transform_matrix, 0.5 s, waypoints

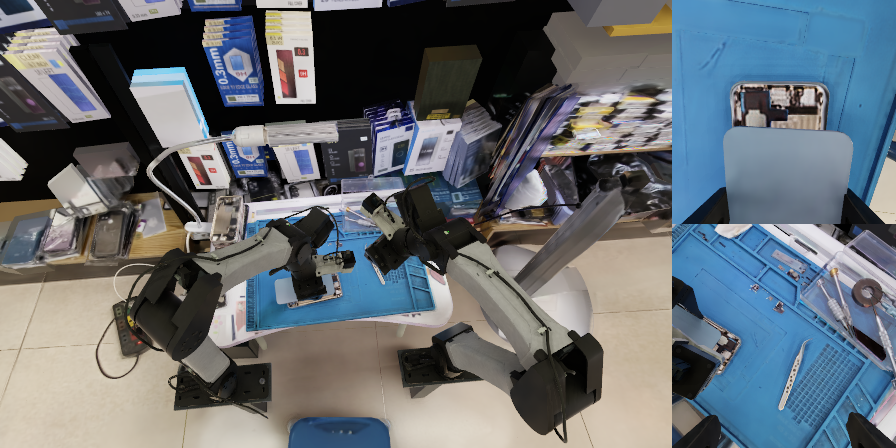R 236 -125 169, 43 36 -83, 63 -77 -1, 81. L 205 35 49, -1 -17 -99, -99 -14 3, 66. Camera -151 -7 920, 51 -3 -86, -9 -100 -2
right matrix: 0.642 0.634 0.431 0.236 0.521 -0.773 0.361 -0.125 0.562 -0.006 -0.827 0.169; gripper: 0.081
left matrix: 0.146 -0.989 -0.008 0.205 -0.975 -0.143 -0.170 0.035 0.167 0.033 -0.985 0.049; gripper: 0.066

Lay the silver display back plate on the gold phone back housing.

right matrix: 0.642 0.634 0.431 0.236 0.521 -0.773 0.361 -0.125 0.562 -0.007 -0.827 0.169; gripper: 0.082
left matrix: 0.148 -0.989 0.015 0.209 -0.971 -0.148 -0.188 0.019 0.188 0.013 -0.982 0.034; gripper: 0.056
